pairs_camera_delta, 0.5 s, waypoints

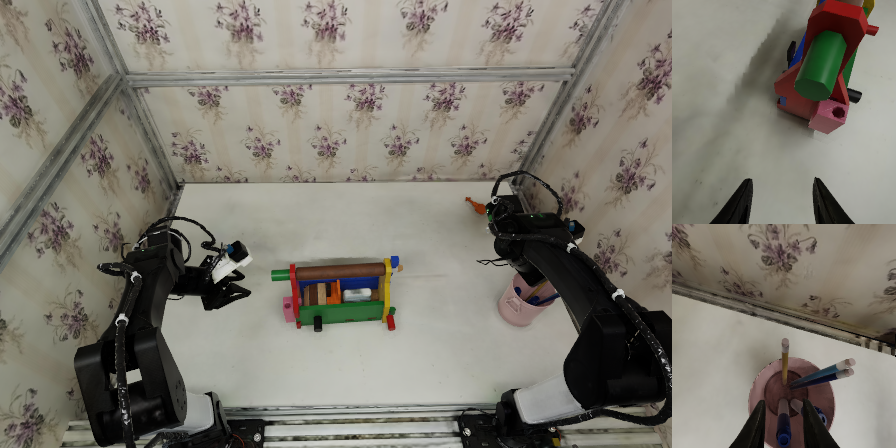R 457 101 818, 68 33 66, 30 70 -65, 26. L -213 138 827, 64 20 74, 45 68 -57, 44. Camera 875, 0 -64 -77

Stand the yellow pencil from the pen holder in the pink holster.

R: position x=+51 y=+4 z=+26 rotation rx=+0.9 ry=+0.9 rz=-0.4 grip=-1 | L: position x=+0 y=+0 z=+0 grip=+1
